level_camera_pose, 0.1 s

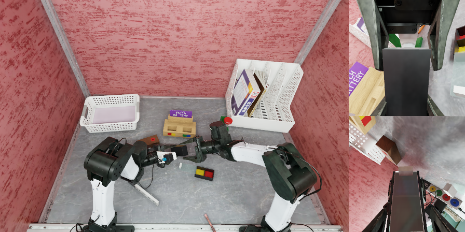R 63 780 448, -90 43 8, 23 62 -75, 64. L 21 812 465, 89 17 42, 23 63 -75, 44. Camera 884, 2 77 64, 100 -2 0
R516695362410543508523562425064 L505703366589517542523563425044

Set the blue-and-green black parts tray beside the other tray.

R516695362410543508523562425060 L505703366589517542523563425000
